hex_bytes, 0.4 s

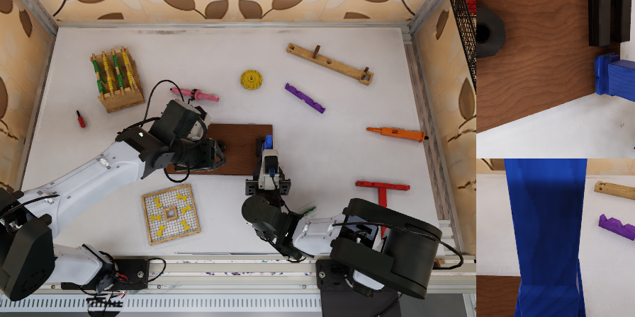R 66 750 264, 0 18 98, 100 -1 0, 20. L -56 750 254, 56 82 12, 83 -55 -9, 42. Camera 856, 0 94 33, 100 0 0

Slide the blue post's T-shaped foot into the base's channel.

803802804800800800FFF80080080080080080096D
